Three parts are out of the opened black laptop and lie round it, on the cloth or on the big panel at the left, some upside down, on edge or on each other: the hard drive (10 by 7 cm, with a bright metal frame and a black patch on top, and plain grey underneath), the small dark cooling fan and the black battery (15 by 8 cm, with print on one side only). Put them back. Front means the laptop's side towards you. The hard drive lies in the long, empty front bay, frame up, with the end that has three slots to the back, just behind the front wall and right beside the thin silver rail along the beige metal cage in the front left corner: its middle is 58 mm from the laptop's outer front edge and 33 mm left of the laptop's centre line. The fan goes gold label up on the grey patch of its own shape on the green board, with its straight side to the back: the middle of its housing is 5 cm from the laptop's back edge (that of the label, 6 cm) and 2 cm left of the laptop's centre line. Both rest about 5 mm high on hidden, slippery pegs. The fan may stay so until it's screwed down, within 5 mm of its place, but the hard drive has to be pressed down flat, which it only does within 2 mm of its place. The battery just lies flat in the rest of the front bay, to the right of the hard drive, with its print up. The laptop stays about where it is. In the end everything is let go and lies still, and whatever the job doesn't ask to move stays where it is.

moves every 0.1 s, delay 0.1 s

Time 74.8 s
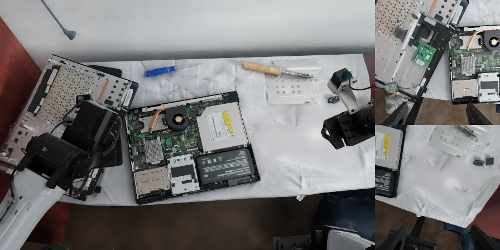C569 R581690320487595527591500542082 L448692309494593536599500514074

hold
hold
hold
hold
hold
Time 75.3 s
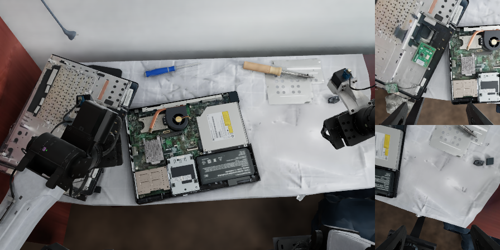C569 R581690320487595527591500542082 L448692309494593536599500514074

hold
hold
hold
hold
hold
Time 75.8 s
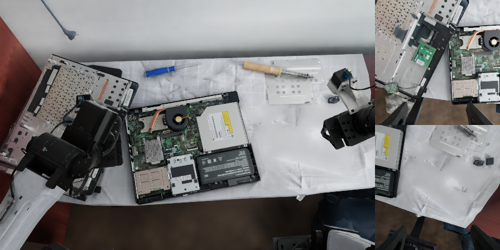C569 R581690320487595527591500542082 L448692309494593536599500514074

done
